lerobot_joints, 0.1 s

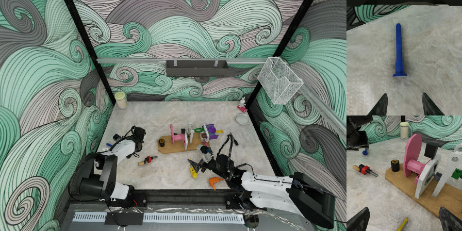R joints 51 65 11 37 3 1, 212 -48 124, 63 72 -29, 75 -66 1, 95. L joints -9 82 39 -31 -38 -68, 272 367 61, 30 58 -75, 89 -45 2, 50. Camera -132 66 861, 65 1 -76, 1 -100 0
{"right_j1.pos": 51.1, "right_j2.pos": 65.1, "right_j3.pos": 11.1, "right_j4.pos": 36.9, "right_j5.pos": 3.0, "right_j6.pos": 0.8, "right_grip.pos": 99, "left_j1.pos": -9.1, "left_j2.pos": 82.3, "left_j3.pos": 38.9, "left_j4.pos": -31.3, "left_j5.pos": -38.3, "left_j6.pos": -67.6, "left_grip.pos": 53}

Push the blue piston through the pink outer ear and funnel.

{"right_j1.pos": 51.1, "right_j2.pos": 65.1, "right_j3.pos": 11.1, "right_j4.pos": 36.9, "right_j5.pos": 3.0, "right_j6.pos": 0.8, "right_grip.pos": 100, "left_j1.pos": -8.6, "left_j2.pos": 82.6, "left_j3.pos": 37.8, "left_j4.pos": -31.2, "left_j5.pos": -38.9, "left_j6.pos": -68.7, "left_grip.pos": 54}
